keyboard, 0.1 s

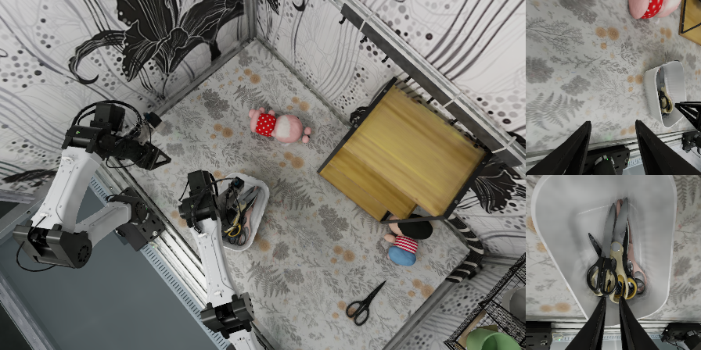R -116 893 49, 16 99 0, 82 -14 -55, 20. L -315 840 225, 50 86 6, 74 -39 -55, 58. Camera 997, 0 98 19, 100 0 0

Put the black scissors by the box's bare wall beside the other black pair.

R> d1 r3 w1 i1 x1
